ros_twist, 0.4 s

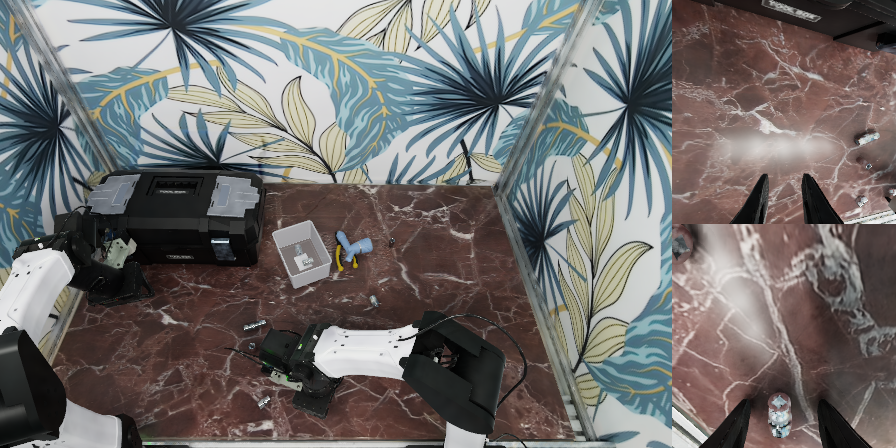R 125 -40 14, -1 -2 -100, 94 -35 0, 52. L 297 333 130, 24 -27 -93, 11 -95 30, 27. Camera -108 -61 880, 62 -1 -78, 0 -100 1

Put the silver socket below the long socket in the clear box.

right_twist: {linear: {x: 0.002, y: 0.005, z: -0.002}, angular: {x: 0.02, y: -0.02, z: 0.00}}
right_gripper: {position: 0.010}
left_twist: {linear: {x: 0.000, y: 0.000, z: 0.000}, angular: {x: 0.00, y: 0.00, z: 0.00}}
left_gripper: {position: 0.026}
